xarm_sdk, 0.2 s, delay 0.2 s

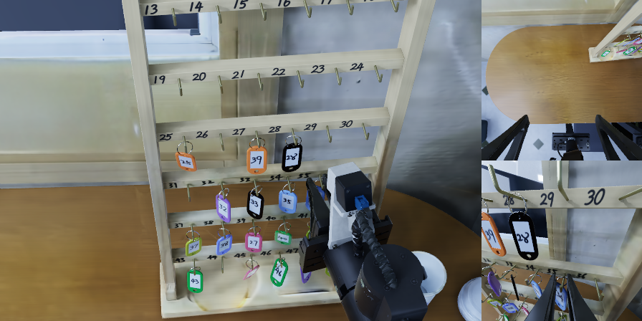R 491 -96 273, 96 28 3, 28 -96 2, 17. L 272 278 321, 48 1 -88, 1 -100 -1, 93. Camera -4 4 949, 62 -1 -78, 0 -100 1
right.set_servo_cartesian([491.2, -95.7, 272.8, 25.3, -87.9, 171.0])
right.set_gripper_position(154)
left.set_servo_cartesian([272.0, 277.8, 321.3, -179.4, -28.7, 0.0])
left.set_gripper_position(850)

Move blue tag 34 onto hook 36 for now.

right.set_servo_cartesian([481.2, -96.7, 280.9, 179.7, -75.1, 9.2])
right.set_gripper_position(119)
